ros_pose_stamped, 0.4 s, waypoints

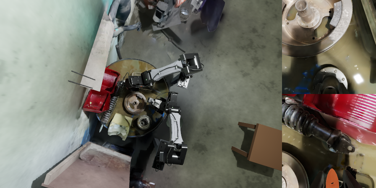R 378 -93 85, 52 22 -82, 40 -92 1, 29. L 163 -29 47, 57 -1 -82, -8 -100 -5, 23. Camera 253 -5 1177, 2 -5 -100, -96 -30 0
right_pose: {position: {x: 0.3778, y: -0.0932, z: 0.0850}, orientation: {x: -0.935, y: -0.195, z: -0.292, w: 0.056}}
right_gripper: {position: 0.0289}
left_pose: {position: {x: 0.1627, y: -0.0287, z: 0.0465}, orientation: {x: -0.953, y: 0.047, z: -0.298, w: 0.011}}
left_gripper: {position: 0.0235}

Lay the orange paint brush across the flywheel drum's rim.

right_pose: {position: {x: 0.3731, y: -0.0926, z: 0.0597}, orientation: {x: -0.935, y: -0.198, z: -0.289, w: 0.055}}
right_gripper: {position: 0.0285}
left_pose: {position: {x: 0.2439, y: 0.0089, z: 0.1146}, orientation: {x: -0.952, y: -0.030, z: -0.305, w: 0.018}}
left_gripper: {position: 0.0000}
